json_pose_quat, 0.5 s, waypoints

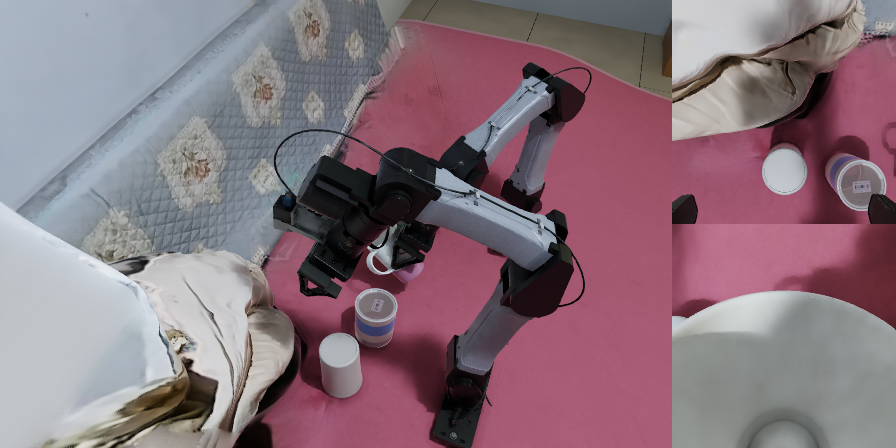R 211 37 135, 38 24 -89, 9 -97 -22, 71. L 275 301 357, 46 1 -89, 2 -100 0, 92. Camera 31 801 1047, 27 -63 -73, -92 -40 0
{"right": {"position": [0.211, 0.037, 0.135], "rotation": [0.118, -0.973, -0.023, -0.196], "gripper": 0.071}, "left": {"position": [0.275, 0.301, 0.357], "rotation": [0.004, -0.971, -0.011, -0.238], "gripper": 0.092}}

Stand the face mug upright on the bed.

{"right": {"position": [0.225, 0.035, 0.118], "rotation": [0.096, -0.905, -0.064, -0.409], "gripper": 0.031}, "left": {"position": [0.275, 0.300, 0.357]}}
